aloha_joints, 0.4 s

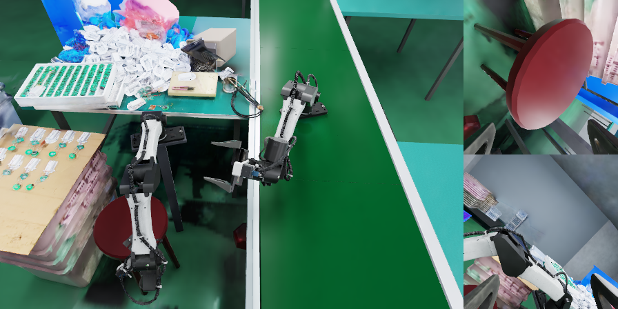R joints 141 145 100 82 61 -78, -354 169 231, 25 92 29, 62 -38 68, 94. L joints 169 176 124 -73 24 50, -335 446 -200, 59 31 -75, 58 48 65, 94. Camera -878 268 867, 63 -19 -75, -27 -96 2
[2.949, 3.070, 2.169, -1.272, 0.426, 0.869, 1.00, 2.456, 2.532, 1.741, 1.428, 1.067, -1.366, 1.00]

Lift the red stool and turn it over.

[3.026, 3.298, 2.401, -1.370, 0.581, 0.954, 1.00, 2.456, 2.532, 1.741, 1.428, 1.067, -1.366, 1.00]
